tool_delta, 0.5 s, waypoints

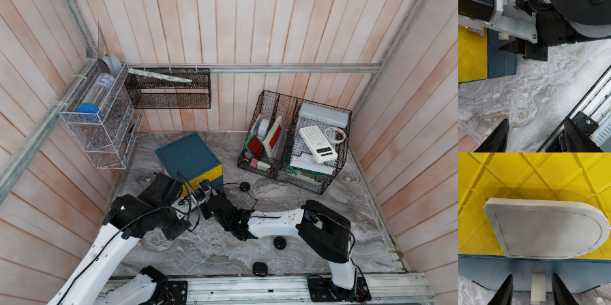R -97 770 417, -54 37 76, 81 -1 58, 41. L -148 661 273, 19 92 34, 58 17 -80, 59. Camera 888, 0 78 63, 100 0 0

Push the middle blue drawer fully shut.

R501503502498502501499 L505500495500503500499
